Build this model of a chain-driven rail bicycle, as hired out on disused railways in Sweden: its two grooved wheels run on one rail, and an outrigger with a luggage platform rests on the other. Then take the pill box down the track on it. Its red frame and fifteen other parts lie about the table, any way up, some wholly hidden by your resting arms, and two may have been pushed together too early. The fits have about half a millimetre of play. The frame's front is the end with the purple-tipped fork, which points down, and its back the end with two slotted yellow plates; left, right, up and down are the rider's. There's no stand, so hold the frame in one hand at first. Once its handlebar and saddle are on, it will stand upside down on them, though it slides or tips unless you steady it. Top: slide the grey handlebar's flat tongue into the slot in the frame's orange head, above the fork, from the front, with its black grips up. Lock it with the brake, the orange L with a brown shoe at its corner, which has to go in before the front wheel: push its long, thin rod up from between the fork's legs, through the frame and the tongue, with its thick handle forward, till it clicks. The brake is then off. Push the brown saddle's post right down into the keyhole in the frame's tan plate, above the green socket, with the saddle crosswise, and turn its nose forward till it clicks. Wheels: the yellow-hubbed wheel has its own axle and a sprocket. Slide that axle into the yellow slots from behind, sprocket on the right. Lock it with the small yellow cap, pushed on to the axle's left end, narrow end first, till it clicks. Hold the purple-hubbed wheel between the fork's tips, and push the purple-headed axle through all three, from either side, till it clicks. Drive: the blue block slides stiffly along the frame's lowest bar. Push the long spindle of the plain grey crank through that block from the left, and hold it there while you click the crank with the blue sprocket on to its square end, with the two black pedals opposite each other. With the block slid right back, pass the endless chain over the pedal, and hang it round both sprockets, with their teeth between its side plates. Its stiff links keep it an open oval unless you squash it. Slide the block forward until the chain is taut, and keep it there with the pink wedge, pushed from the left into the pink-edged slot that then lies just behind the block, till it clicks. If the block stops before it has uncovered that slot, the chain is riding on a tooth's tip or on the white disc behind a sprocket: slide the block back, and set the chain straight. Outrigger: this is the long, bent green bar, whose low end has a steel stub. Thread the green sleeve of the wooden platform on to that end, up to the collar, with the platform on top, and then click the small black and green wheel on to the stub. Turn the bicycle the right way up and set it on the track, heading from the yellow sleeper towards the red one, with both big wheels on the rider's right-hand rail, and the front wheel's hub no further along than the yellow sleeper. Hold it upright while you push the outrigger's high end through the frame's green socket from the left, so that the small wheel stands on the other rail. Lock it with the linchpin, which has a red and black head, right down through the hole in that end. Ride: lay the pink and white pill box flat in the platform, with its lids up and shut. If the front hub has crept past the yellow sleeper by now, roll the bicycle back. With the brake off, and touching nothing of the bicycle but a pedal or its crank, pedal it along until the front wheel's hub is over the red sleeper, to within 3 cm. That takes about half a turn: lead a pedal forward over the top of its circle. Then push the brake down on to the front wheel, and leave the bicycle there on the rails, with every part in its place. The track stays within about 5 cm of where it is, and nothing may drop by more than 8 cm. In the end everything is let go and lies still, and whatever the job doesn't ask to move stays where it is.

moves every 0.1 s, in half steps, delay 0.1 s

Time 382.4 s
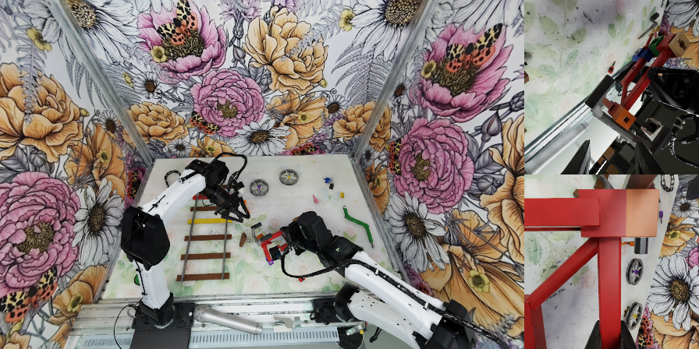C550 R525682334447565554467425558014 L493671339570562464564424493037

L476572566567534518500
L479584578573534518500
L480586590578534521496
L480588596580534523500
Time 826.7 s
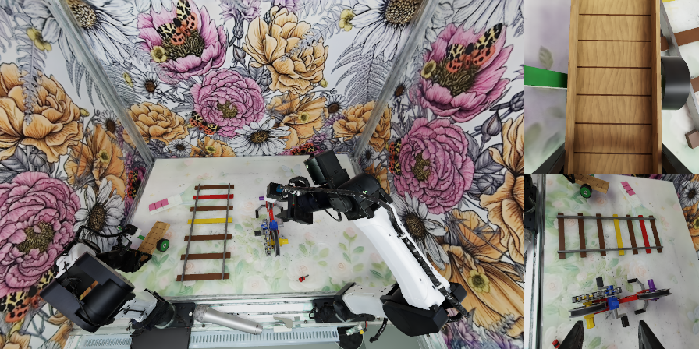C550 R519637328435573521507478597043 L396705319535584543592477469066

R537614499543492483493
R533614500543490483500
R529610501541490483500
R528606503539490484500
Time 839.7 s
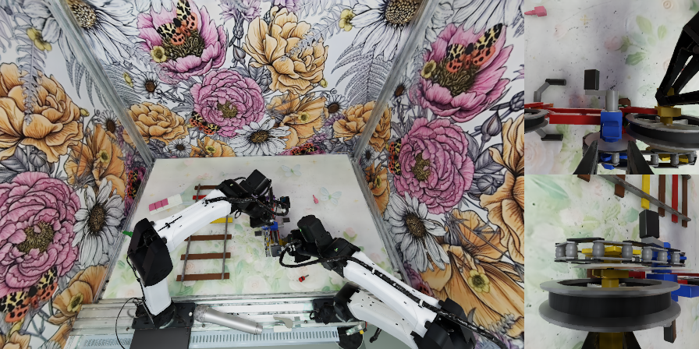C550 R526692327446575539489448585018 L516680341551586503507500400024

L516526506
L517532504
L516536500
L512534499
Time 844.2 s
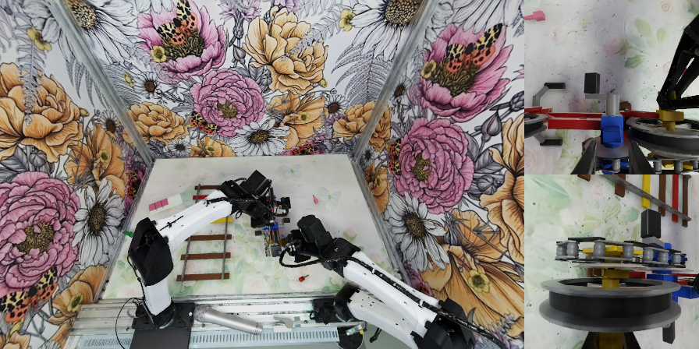C550 R527692327446575539489448585017 L517681341553585503506500400027

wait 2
L504504501
L506506500
L511512501499502502500
L511516503
L509520504
L509534502496500507500
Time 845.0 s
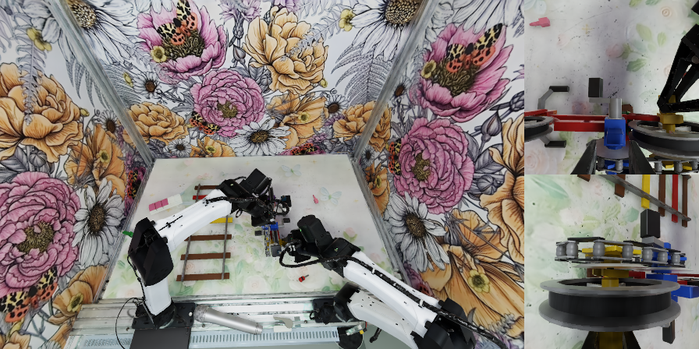C550 R527692327446575539489448585017 L518679342554584504506501400027

L511542501496502507500
L513542501496502507500
L513542501496502507500
L513540501496500507500
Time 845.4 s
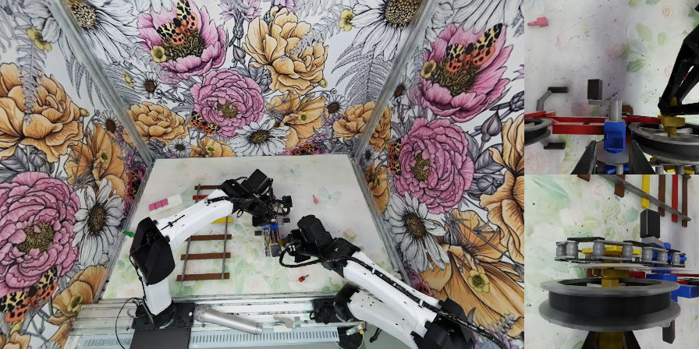C550 R527692327446575539489448585017 L519680342554584503505501400027

L511534503498500507500
L507532502498500507500
L505532505497500505500
L505532503498500507500
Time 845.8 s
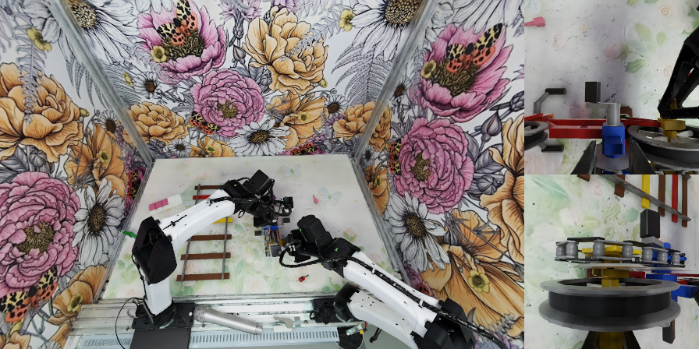C550 R527692327446575539489448585017 L520681342554584503504500400027

L505532503498500507500
L503528503497500505473
L501516504499498504473
L499506504502498501485
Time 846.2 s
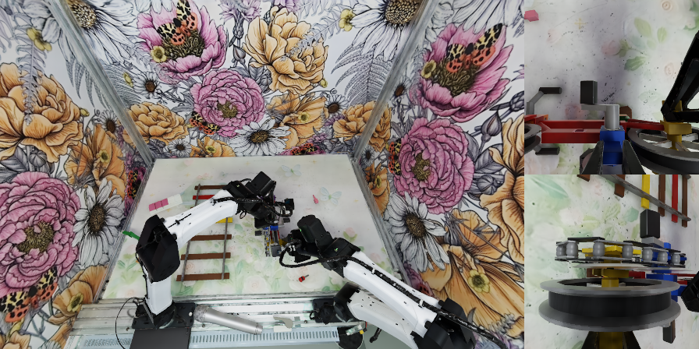C550 R527692327446575539489448585017 L520684341552585501504498400016

L499506504502498501486
L499506504502498501486
L499506504
L499506504
L499506504
L499506504
L499506504
L499506504
L499506504
L499506504
R501508487496496499490 L497500530506496500490
R500514475491492498490 L498494554512492499490
R499520463487488497490 L494490580518490499490
R498526451481484497490 L492486597524488498490
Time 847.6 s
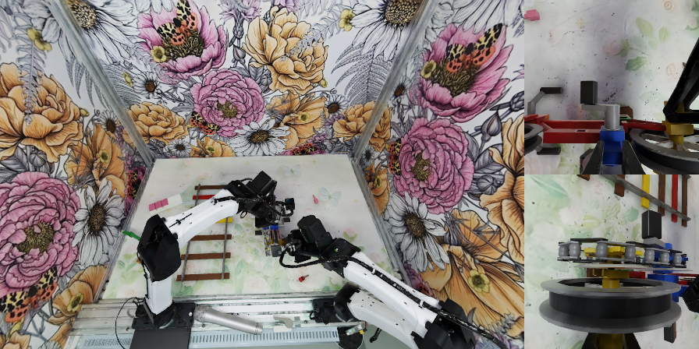C550 R527692327447575540489448584017 L521684343551586501505499400016

R496526452481484497490 L491486593522488496490
R496526453481484497490 L493486583520492497490
R496526453481484497490 L494488572518494497490
R497526455481484499490 L495488567516494498490
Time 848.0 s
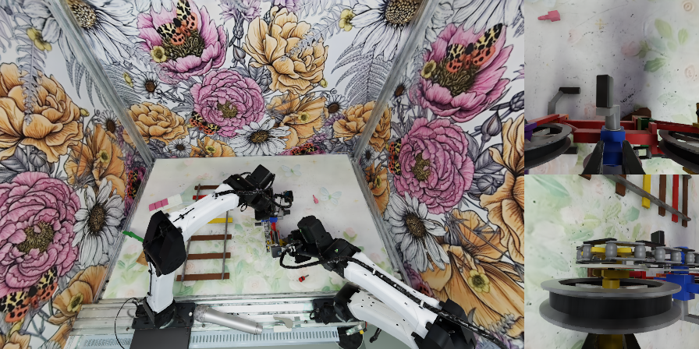C550 R527692326447575539489447584017 L520684351551586505507502400016

R497526455481486499490 L494490566516494498490
R497524455481486499490 L493490568516494498490
R495524456481486499490 L493490568514494498490
R495524456481486497490 L493490570514496498490
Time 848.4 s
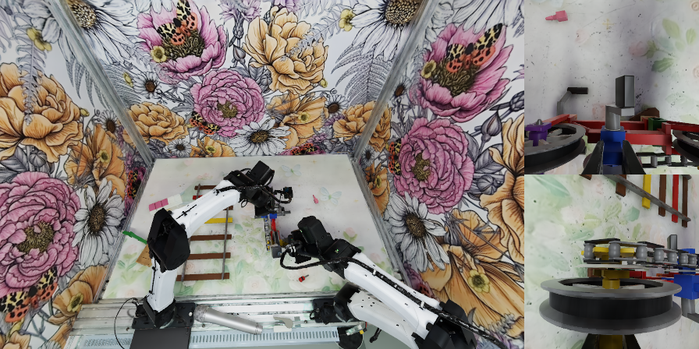C550 R527692326447575540488447584017 L520684354551586505507502400016

R495524456479486497490 L491490575516494498490
R496526453479484497490 L488488580518494497490
R494526452479484497490 L489488575520492497490
R496526452477484498490 L488488573519492495490
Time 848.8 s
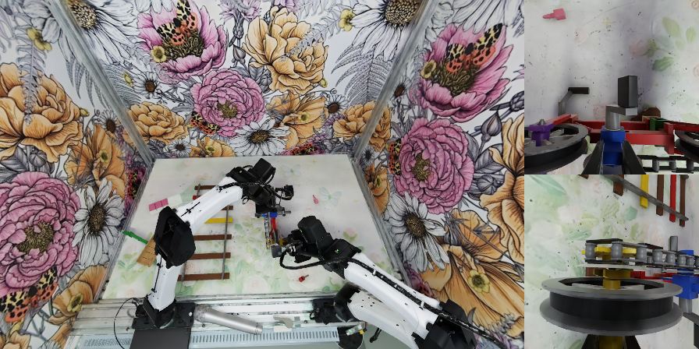C550 R527691327447574541489446583017 L520684356550587502506500400016

R495528450477484498490 L488488571521490494490
R497528449477484498490 L488488571521490494490
R495528450477484498490 L488488571521490494490
R495528450477484498490 L488488571521490494490
R497528449477484498490 L488488571521490494490
R497528449477484498490 L488488571521490494490
R495528450477484498490 L488488571521490494490
R495528450477484498490 L488488571521490494490
R497524457479486497490 L489490561517492495490
R497520466483490498490 L492492548514494496490
R497514474485492500490 L495494536510496497490
R497510482488496501490 L496496526508498498490
R499506488492498500490 L500498515504498499490
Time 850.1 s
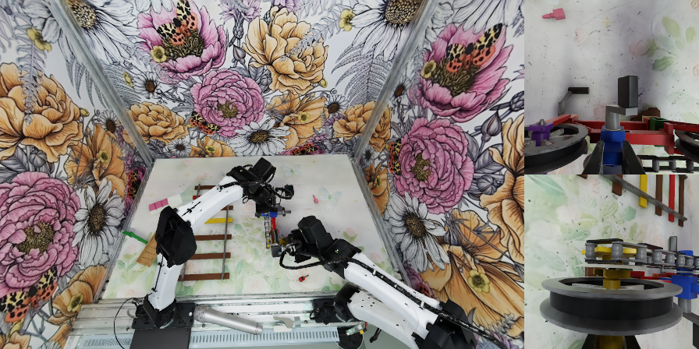C550 R527691327447574541489446583017 L520684356549587502505499400016

R499502496494500502490 L501502504500500500490
R499502496494500502490 L500502506
R499502496494500502490 L500502506
R499502496 L498502507
R499502496 L498502507
R499502496 L498502507
R499502496 L498502507
R499502496 L500502506
R499502496 L500500506
R499502496 L500500506
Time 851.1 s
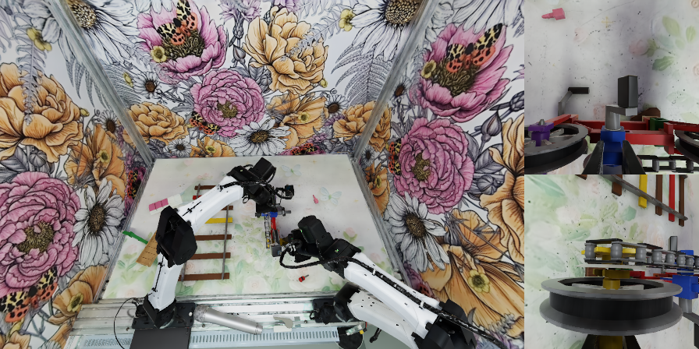C550 R527691327447574541490446584017 L521684356549587502505500400016

R498502494 L499500504
R498500494 L499502504
R498500494 L499500504
R499500496 L499500504
R499500496 L499500504
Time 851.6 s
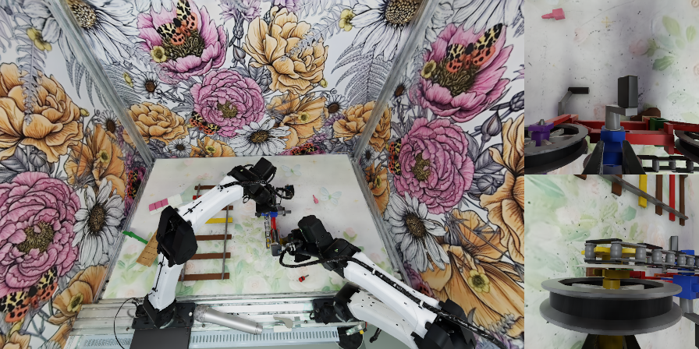C550 R527692327446574541491447584017 L521684356549587502505500400016

R499500496 L499500504
R499500496 L499500504
R499502496 L499500504
R499500496 L499502504
R499500496
R499500496 L499500504
R499500496
R499500496 L499500504
L499500504
R498500501 L500500500
R500500506500500500490 L501498496500500500490
R499500504 L501498496
R499500504 L501498496
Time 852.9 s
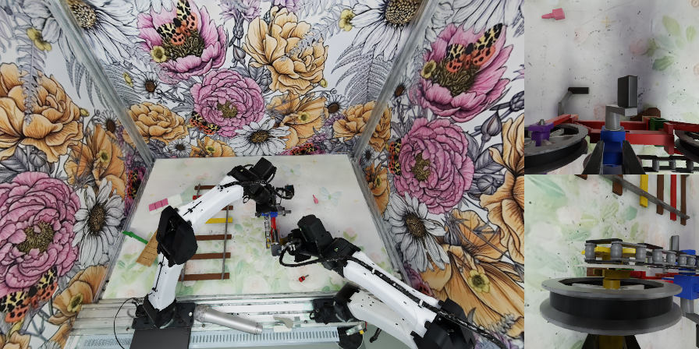C550 R527692327447575540490448585017 L521684356549587502505500400016

R499500504 L501498496
R499500504 L501498498
R499500504
R499500504
R499500504
R499500504
R499500504
R499500504
R499500504
R499500504
R499500504
R499500504
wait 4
L497496497500500500532
L495494495500500500532
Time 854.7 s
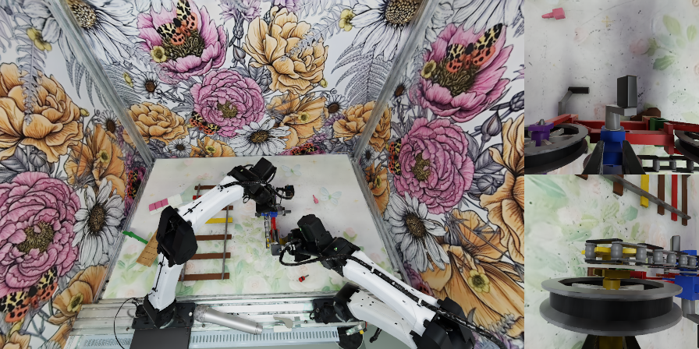C550 R527692327446575539490448585017 L521684356549587502505500400019

L494494493500502500524
R507500504 L491496488
R507500502 L495502487497504503500
R507500502 L497506490495504503500
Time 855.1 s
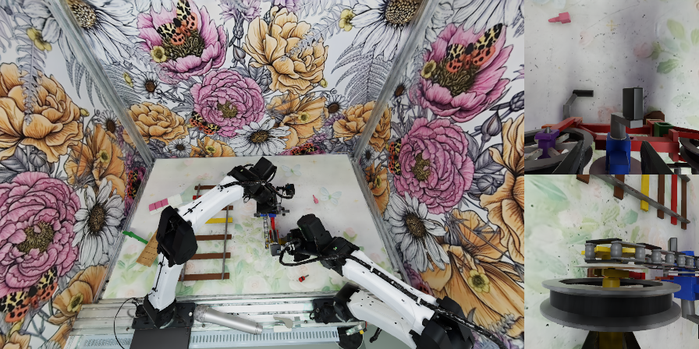C550 R526692327445574539489448585017 L521683357550587504506502400046

R507500502 L497506490495504503500
R507500502 L496506491495504503500
R505500503 L495504489495504503500
R505500503 L495500489497504503500
R503500503 L495500489497504503500
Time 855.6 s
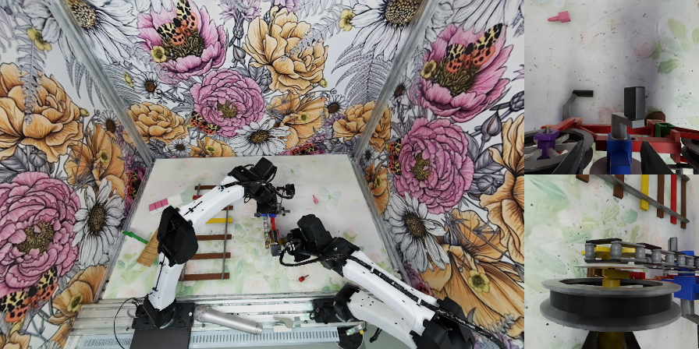C550 R526692327445574539489447584017 L522684357550587504506502400046

R503500503 L495500489497504503500
R503500503 L489492488
L485482489
L477466491497500503500
L469450492
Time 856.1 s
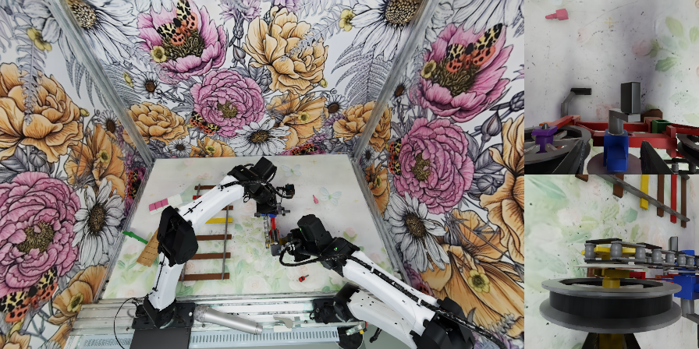C550 R526692327446574539490448585017 L521683357549587503506500400046

L469450492495486505500
L470460489492476510500
L479470485489460513494
L486476485488448516494
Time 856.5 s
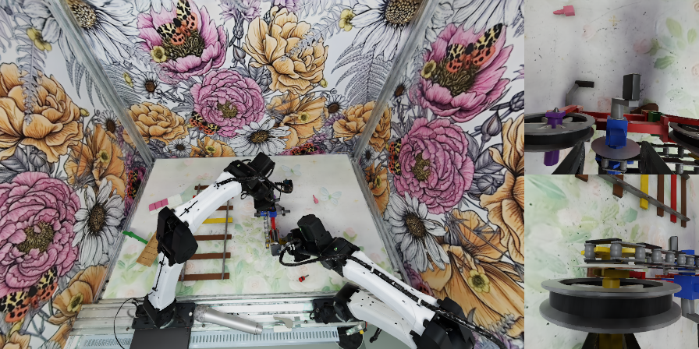C550 R526692327446574539490448585017 L518678357546589505513499401045

L492482484488440518493
L494484483490436517500
L493492487492432517493
L487502491490428517495
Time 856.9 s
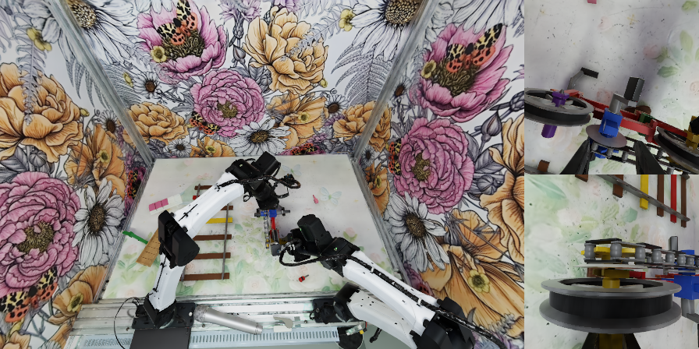C550 R526692327446574539490448585017 L518674355538591513538497408036

L486504493494424516493
L486504495495422514495
L486508493501420512493
L488512495504418509495
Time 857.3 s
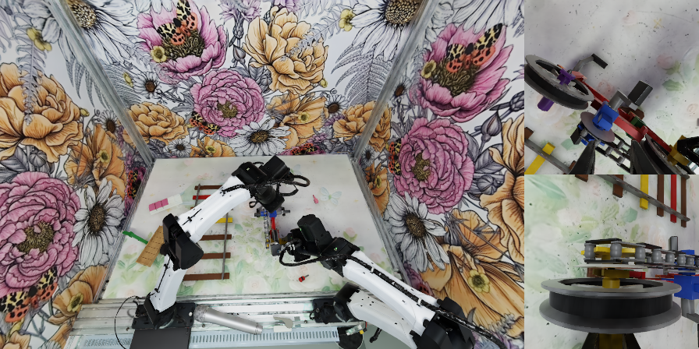C550 R526692327446574539490448585017 L519673354527594521567498426028

L487516497508420506493
L487518499509422504495
L484522502511426501500
L485520504515428500500
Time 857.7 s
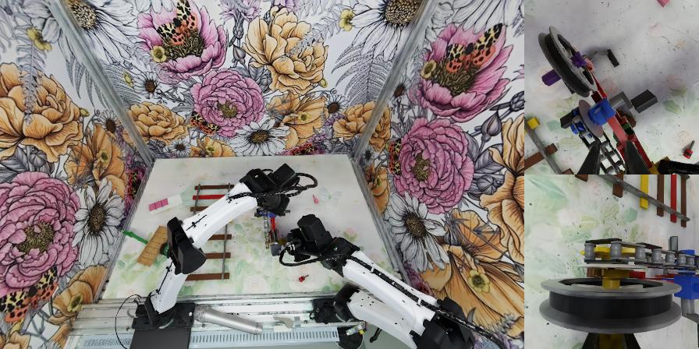C550 R526692327446574539490448585017 L520673352517593532589500453020

L486518504516432498500
L488510503519436495500
L488510503521440494500
L487510505521444494500
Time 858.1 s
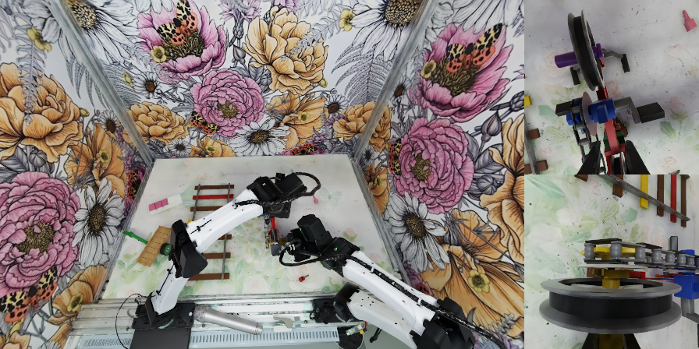C550 R526692327446574539490448585017 L520676351508591541598500482020

L487510512519456495500
L486514516515466496500
L484518519512478499500
L486516518509486502500
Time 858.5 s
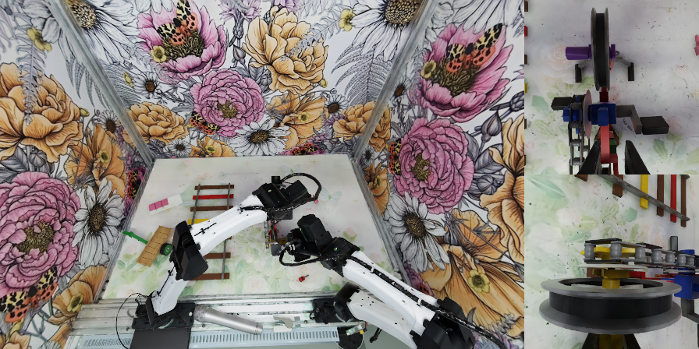C550 R526692327446574539490448585017 L520678352502588548600497501020

L487508514509492504500
L486502510507494504500
L485504506506496507500
L483502505504496507500
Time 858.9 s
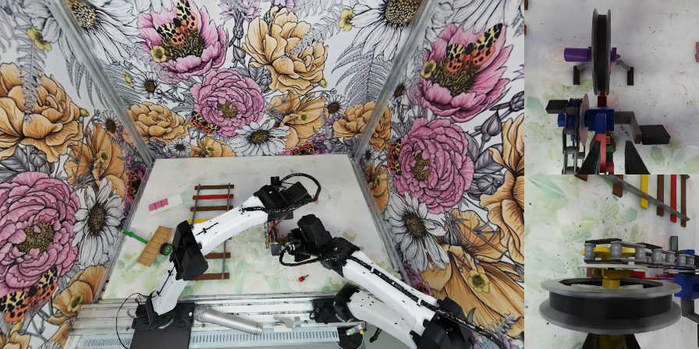C550 R526692327446574539490448585017 L521680353503587549600495504020

L485502504504496507500
L483502505504496507500
L486502502504498507500
L488502501
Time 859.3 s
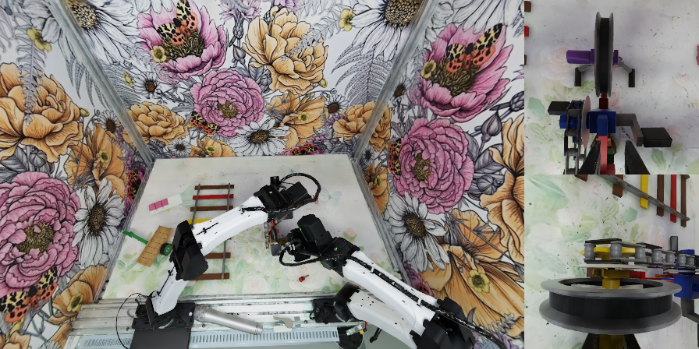C550 R526692327446574539490448585017 L520680353501586550600496505020

L492498500
L496494499
L498492499
L499492498
